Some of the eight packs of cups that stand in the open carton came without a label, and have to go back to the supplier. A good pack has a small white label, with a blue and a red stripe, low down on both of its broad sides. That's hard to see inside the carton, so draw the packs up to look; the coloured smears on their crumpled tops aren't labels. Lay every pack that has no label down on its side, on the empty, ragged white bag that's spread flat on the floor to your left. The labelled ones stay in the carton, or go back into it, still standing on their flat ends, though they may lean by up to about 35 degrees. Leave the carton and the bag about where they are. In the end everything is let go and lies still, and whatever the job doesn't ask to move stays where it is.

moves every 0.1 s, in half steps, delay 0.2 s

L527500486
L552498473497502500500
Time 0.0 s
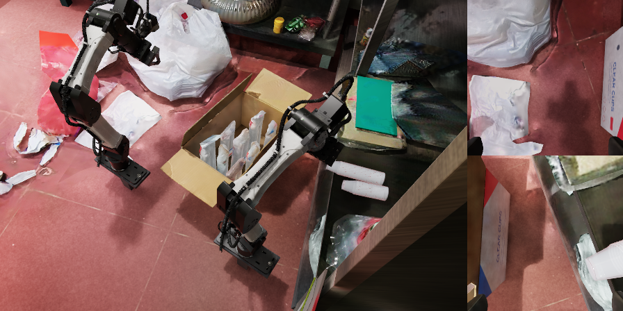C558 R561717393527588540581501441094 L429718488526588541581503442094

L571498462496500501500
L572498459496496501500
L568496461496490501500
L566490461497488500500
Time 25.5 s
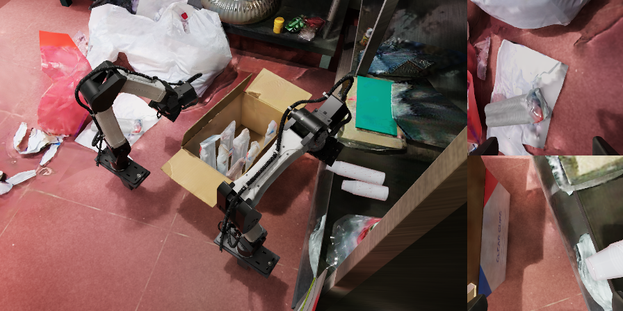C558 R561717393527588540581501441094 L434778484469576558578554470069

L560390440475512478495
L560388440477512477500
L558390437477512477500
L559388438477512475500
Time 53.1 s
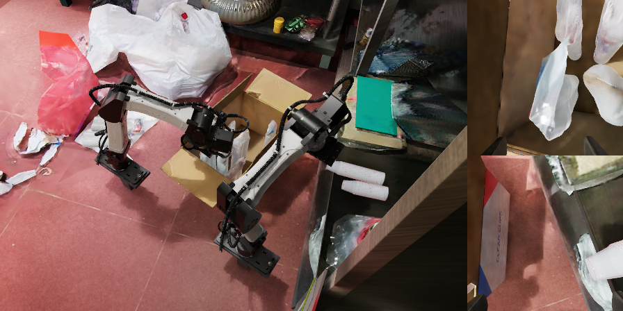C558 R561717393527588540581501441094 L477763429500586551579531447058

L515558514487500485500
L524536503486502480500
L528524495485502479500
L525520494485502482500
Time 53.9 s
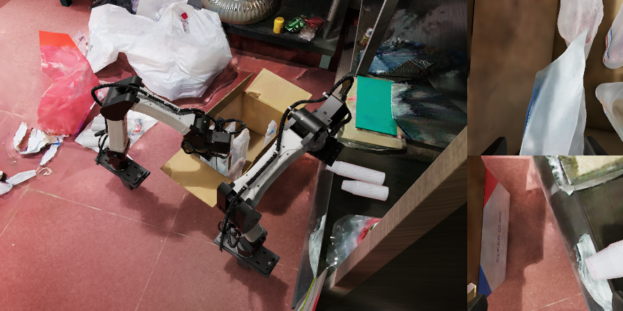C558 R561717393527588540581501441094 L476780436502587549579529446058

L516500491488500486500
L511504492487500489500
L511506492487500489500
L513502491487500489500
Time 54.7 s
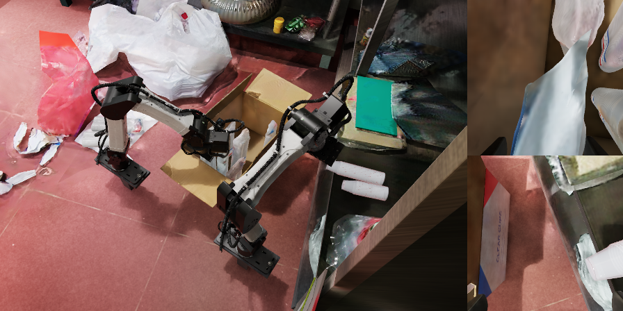C558 R561717393527588540581501441094 L477784437505588547580524446058

L508492487490500493500
L507492485490500493500
L506490488491500494500
L506490491494500495500
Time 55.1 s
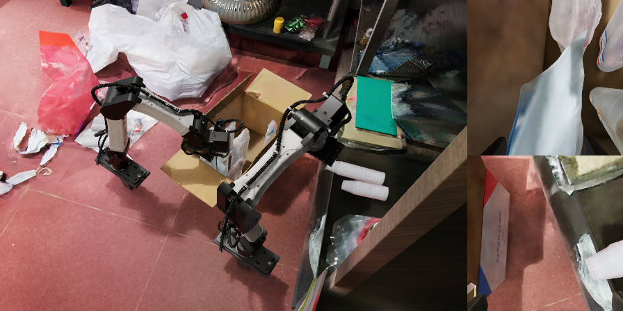C558 R561717393527588540581501441094 L477784436506589546580523445058

L504492495
L503496498
hold
hold
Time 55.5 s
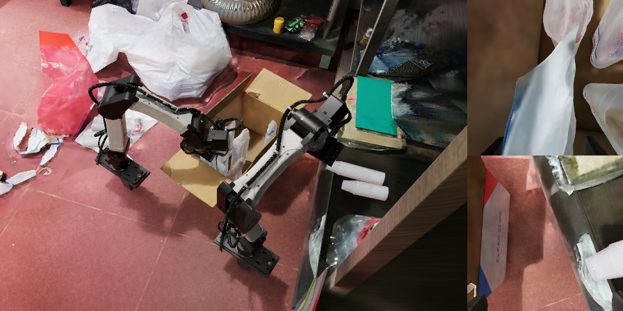C558 R561717393527588540581501441094 L477783435508590543581519444058

hold
L501498502502500499460
L501498502502500499460
L501498502502500499461
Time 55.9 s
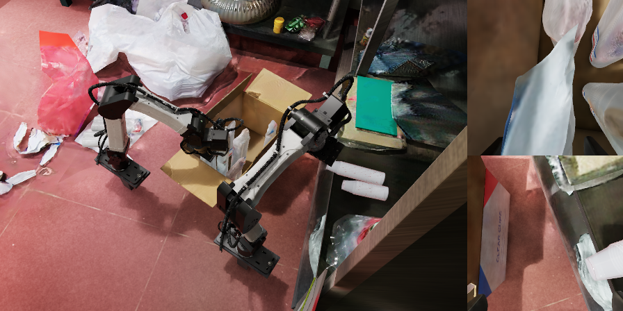C558 R561717393527588540581501441094 L478783435508590542581519444040

L500498503502500499468
L500498503500500500469
L500498503500500500469
hold
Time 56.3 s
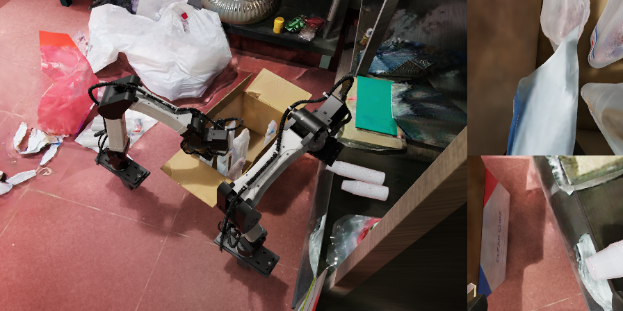C558 R561717393527588540581501441094 L478783435508590542581519444032

L505478494
L510458483497500500490
L514432478
L514414475
L504406475
L490404475
L479400481502500506490
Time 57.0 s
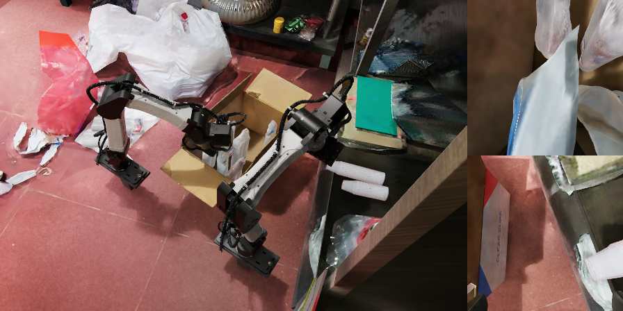C558 R561717393527588540581501441094 L482772433512590542581516444032

L471396484505500507490
L466388480508504504490
L463380479513506501490
L461370476518510495490
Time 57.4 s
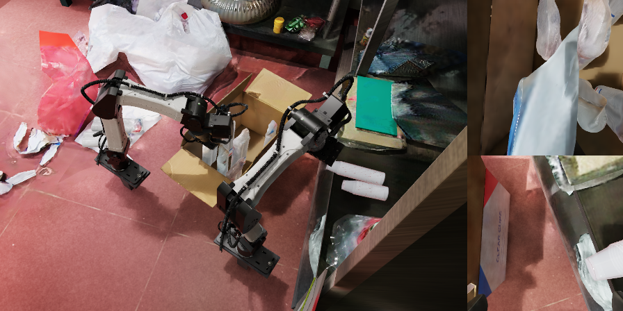C558 R561717393527588540581501441094 L482759431513590541581515443032

L458362476522512487490
L462360473524514475490
L466358473524516468490
L484368477522516462490
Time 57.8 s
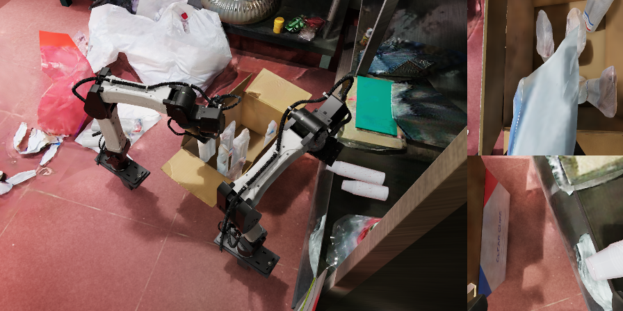C558 R561717393527588540581501441094 L479739425522587543577512437032

L499380481522516458490
L519392489522516455490
L537396493523516452490
L551386513525516448490
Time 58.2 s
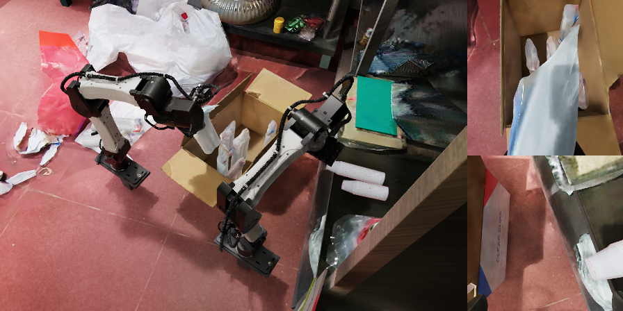C558 R561717393527588540581501441094 L475719419545577546570502428032

L560374529528514443490
L544392535524510454490
L528418536520502466490
L518450532518498480490
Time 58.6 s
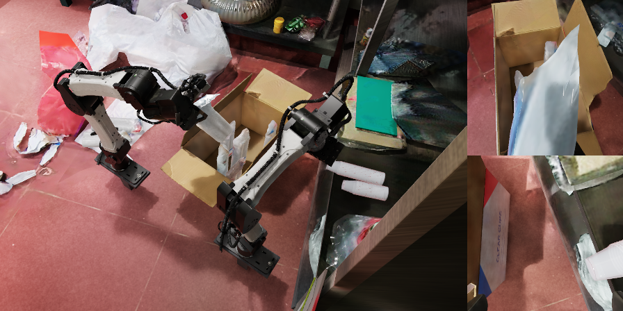C558 R561717393527588540581501441094 L480706421564561546562494422032

L516468523515498487490
L515476518513498491490
L511474519510496490490
L509470520508496487490
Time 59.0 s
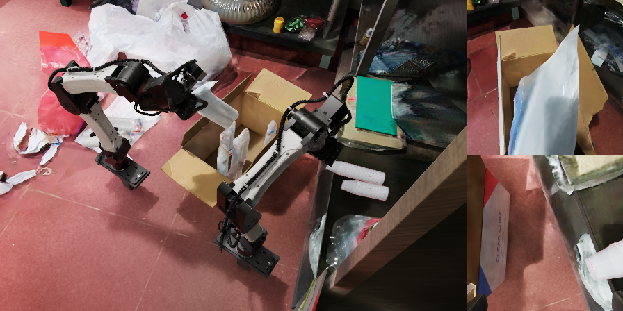C558 R561717393527588540581501441094 L480702424567556549561496421032

L508468521510494486490
L509472516507494485490
L513476511505496487490
L515482507505496489490
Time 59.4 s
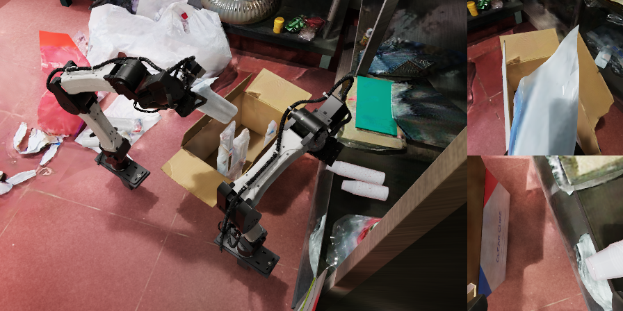C558 R561717393527588540581501441094 L479700427567555550561498421032

L516482506505496489490
L515482504504496488490
L515482504504494488490
L514484502502496489490
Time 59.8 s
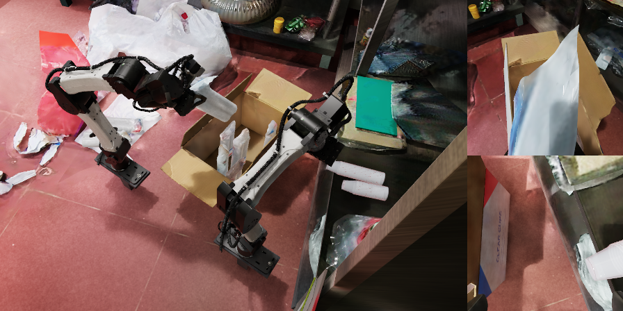C558 R561717393527588540581501441094 L479699427567554551561499421031

L511488502501496492490
L507494500
L504498499
hold
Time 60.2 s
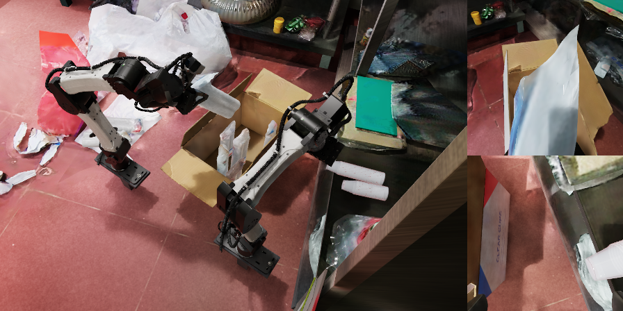C558 R561717393527588540581501441094 L481697428569550553562496422031

L503504498
L502504496
L502504496
L502504496
L502504499
L502504499
L502504499
L502504499
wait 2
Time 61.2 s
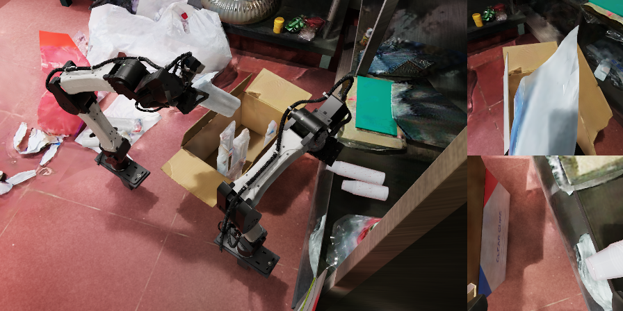C558 R561717393527588540581501441094 L481697428569549553563497422031

hold
L488486521508498501490
L477470543516496501490
L461468569521492505490
L448466586525488504490
L438466588526488506490
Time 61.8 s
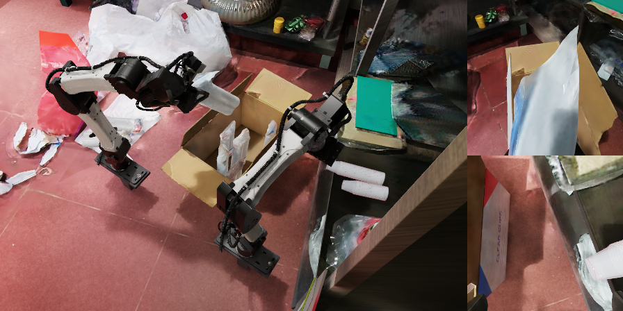C558 R561717393527588540581501441094 L480697432566549556564502423031

L438490583524490510490
L447512577522490514490
L454532570520490518490
L459538563515490518490
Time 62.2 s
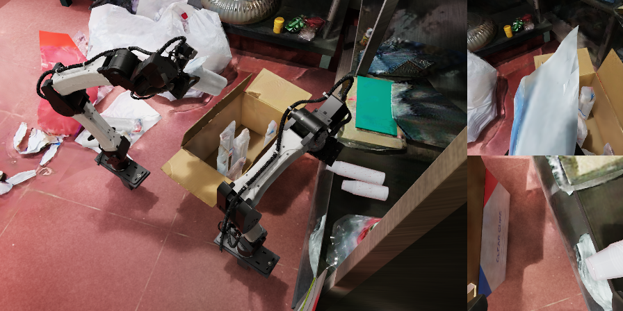C558 R561717393527588540581501441094 L472695444560546565569512428031

L462540557512490516490
L462542554509492516490
L463546551508492514490
L464550550505494514490
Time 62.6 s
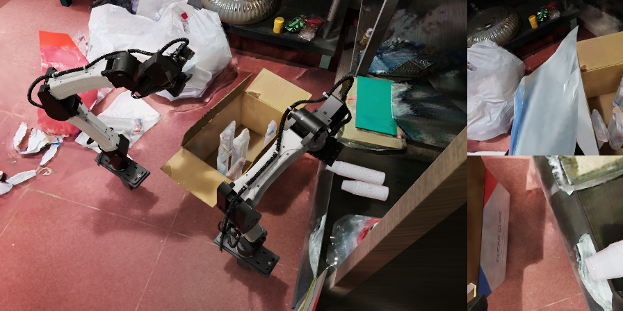C558 R561717393527588540581501441094 L465704455547548574572527436031

L468550545505496514490
L470552544504496512490
L473552541504496512490
L473552541504496512490
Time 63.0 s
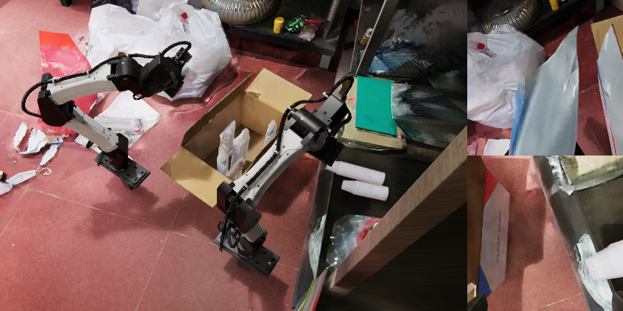C558 R561717393527588540581501441094 L458715465535551579573538443031

L473552541504496512490
L473552541504496512490
L473552541504496512490
L473550541504496512490
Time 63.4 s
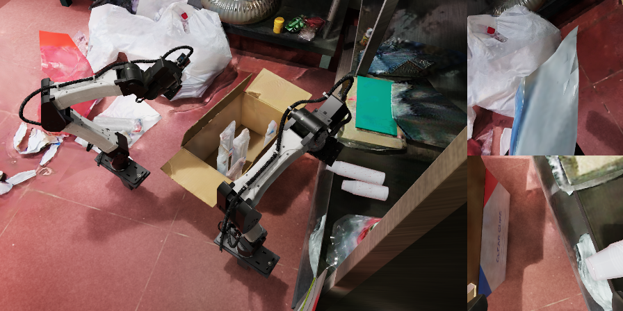C558 R561717393527588540581501441094 L451728473521553582572548450031

L471552542504496512490
L473550541504496512490
L473550541504494512490
L474550543504494512490
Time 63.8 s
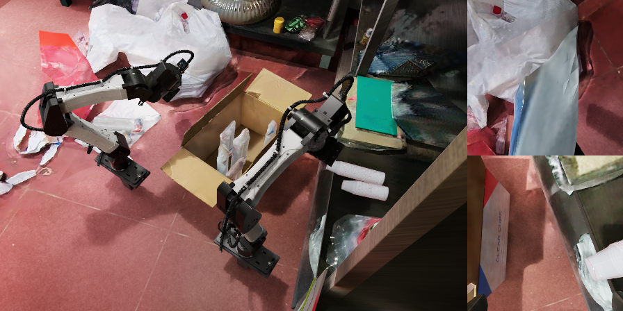C558 R561717393527588540581501441094 L444739480509555583569557455031

L472554544504494512490
L471560545503494515490
L471562545504494517490
L474558546504496517490
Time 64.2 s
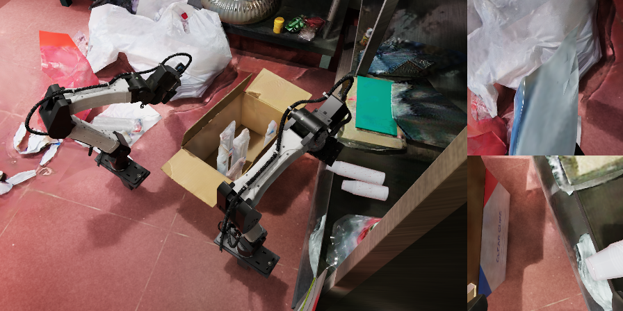C558 R561717393527588540581501441094 L438747486500555584566563459031

L471556545506494515490
L466552546506494515490
L465552547506492515490
L462550547507492517490
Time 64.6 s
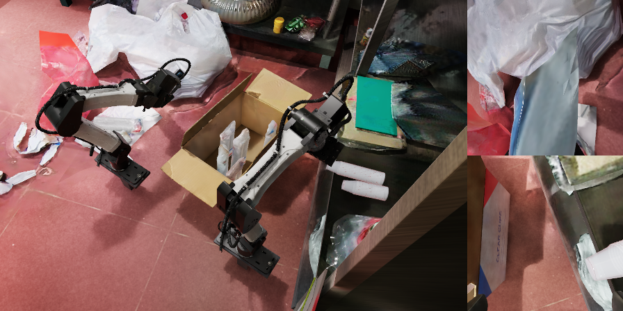C558 R561717393527588540581501441094 L431761493488555583560570462031

L462550547507492517490
L458548544510492517490
L454546545510490517490
L454546545510490517490
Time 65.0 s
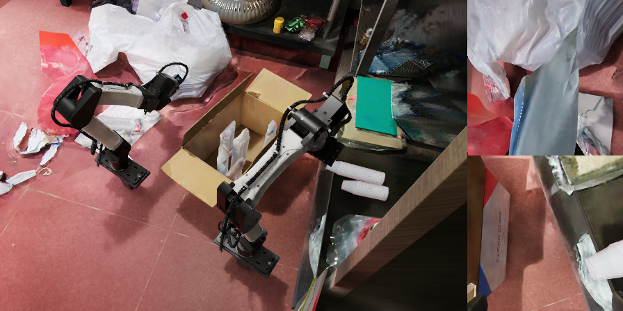C558 R561717393527588540581501441094 L424771498478555581555575464031

L454544545510490517490
L454544542511490519490
L453544541511490519490
L453542538513492518490
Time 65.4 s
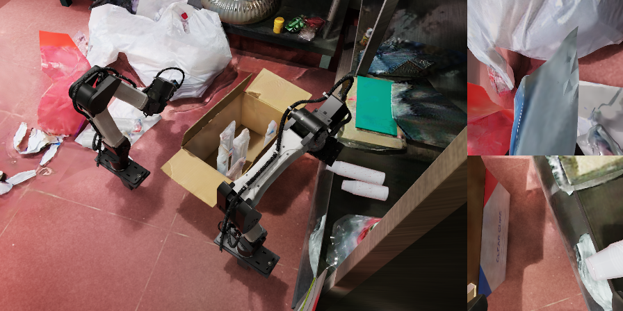C558 R561717393527588540581501441094 L415784503466553578547581466031

L457544536513492515490
L460546533513492515490
L471546528514494512490
L480542524514496510490
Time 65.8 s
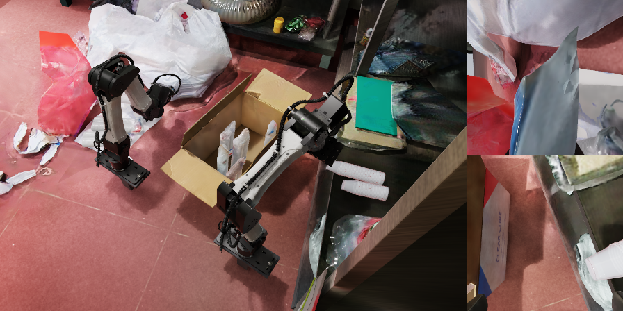C558 R561717393527588540581501441094 L408794507459550576541585467031

L491528521517498503490
L498520521517498500490
L507516517514498495517
L515524511507498490517
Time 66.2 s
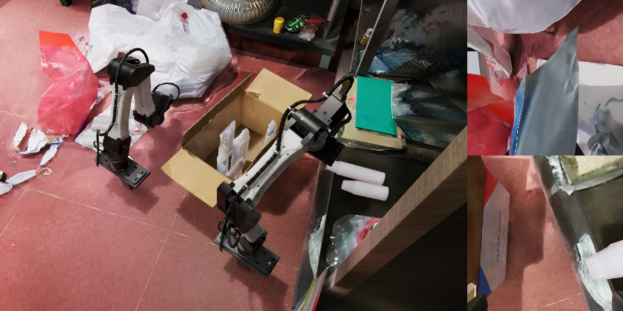C558 R561717393527588540581501441094 L405805507455547576535587467031

L524538500498500480531
L532552490492498474517
L545562478484500467521
L559574466476504463513
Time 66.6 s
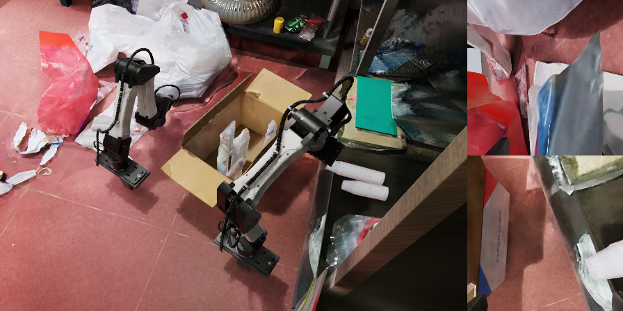C558 R561717393527588540581501441094 L405808509454546576540587472062

L559564456475504464508
L557550452474502470500
L562520449479502478500
L569490449486500483500
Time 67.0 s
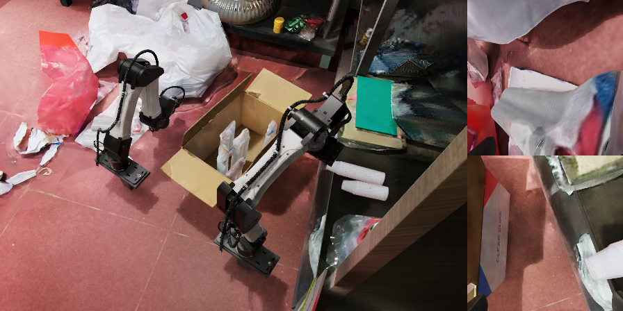C558 R561717393527588540581501441094 L412814506461555574550580467075

L563436465491500487500
L545398480494496492500
L516374491492492499500
L500370493489492505500
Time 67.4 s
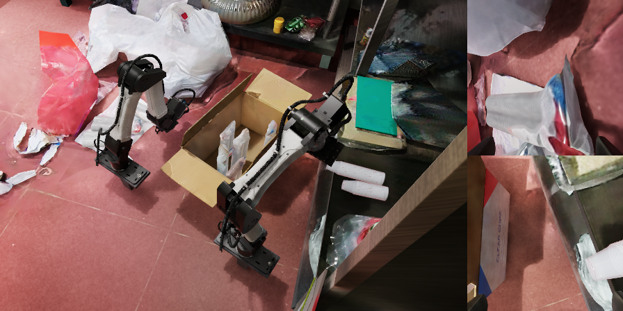C558 R561717393527588540581501441094 L426807502470561574556573462075

L486422483485496510500
L479472473482498513500
L474512467480498514500
L480516475484498512500
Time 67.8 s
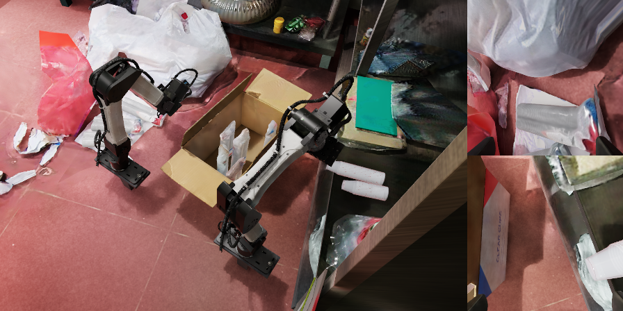C558 R561717393527588540581501441094 L428789504470560574559573465075

L487508482489498505500
L491506487492498503500
L494502492
L499500496
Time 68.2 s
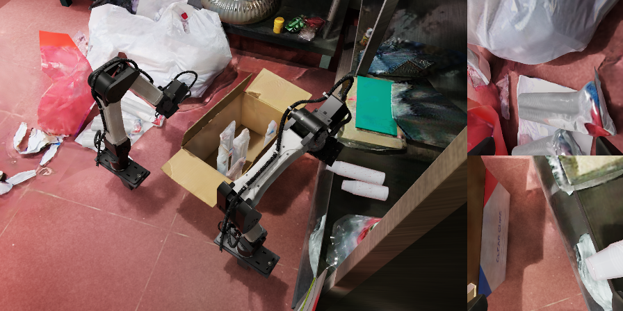C558 R561717393527588540581501441094 L426791502466563570556573461075

hold
L504496502
L505494504
L505494504
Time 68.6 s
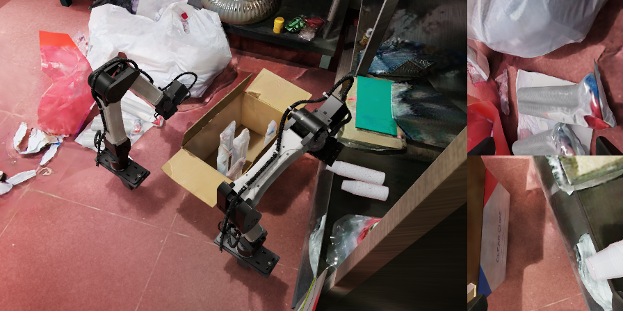C558 R561717393527588540581501441094 L425792501465564569556573461075

L505496504
L504498502
L504498502
hold
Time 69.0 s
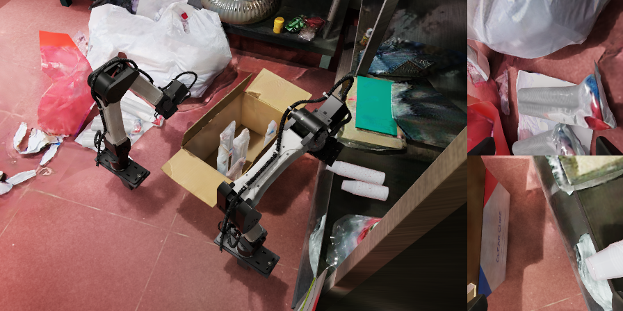C558 R561717393527588540581501441094 L425791501465563569556573461075

hold
hold
hold
hold
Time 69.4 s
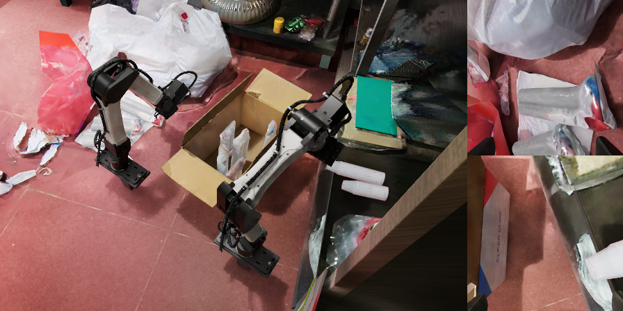C558 R561717393527588540581501441094 L425791501466563569556573461075

hold
hold
hold
hold
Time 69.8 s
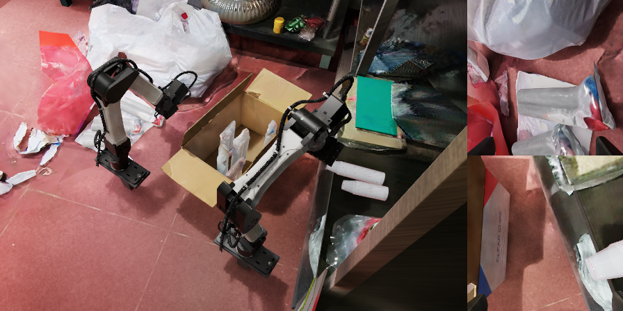C558 R561717393527588540581501441094 L425791501466564569556573461075

hold
hold
hold
hold
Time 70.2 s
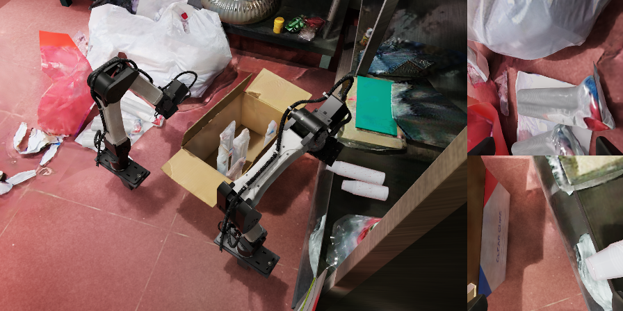C558 R561717393527588540581501441094 L425791501466564569556573461075

done
